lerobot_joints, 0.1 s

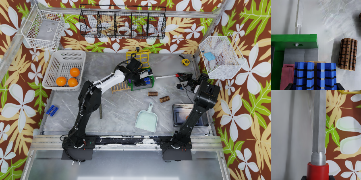R joints -28 127 65 30 -67 -113, 487 -380 67, 72 66 -20, 23 4 97, 24. L joints -40 129 110 -35 20 33, 401 -108 112, 20 -61 -77, -98 -19 -10, 48. Camera -161 -26 981, 49 -2 -87, 0 -100 2
{"right_j1.pos": -27.5, "right_j2.pos": 126.8, "right_j3.pos": 65.0, "right_j4.pos": 29.9, "right_j5.pos": -66.5, "right_j6.pos": -112.7, "right_grip.pos": 26, "left_j1.pos": -39.7, "left_j2.pos": 129.0, "left_j3.pos": 110.1, "left_j4.pos": -35.3, "left_j5.pos": 19.6, "left_j6.pos": 32.8, "left_grip.pos": 52}

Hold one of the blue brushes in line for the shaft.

{"right_j1.pos": -27.2, "right_j2.pos": 126.2, "right_j3.pos": 64.3, "right_j4.pos": 30.7, "right_j5.pos": -66.0, "right_j6.pos": -112.3, "right_grip.pos": 19, "left_j1.pos": -38.3, "left_j2.pos": 131.9, "left_j3.pos": 115.8, "left_j4.pos": -38.3, "left_j5.pos": 19.8, "left_j6.pos": 34.8, "left_grip.pos": 4}
